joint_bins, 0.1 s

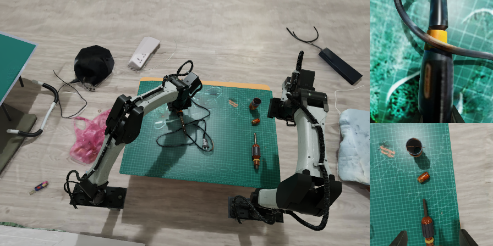R joints -7 81 81 -67 0 0, 316 -350 216, 39 -5 -92, -13 -99 0, 54. L joints -38 137 115 -57 -14 -55, 427 33 26, 29 8 -95, 32 -95 1, 25. Camera -133 -30 942, 46 2 -89, 8 -100 2

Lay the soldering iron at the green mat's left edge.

128 128 128 128 128 128 147 129 122 125 128 130 138 0
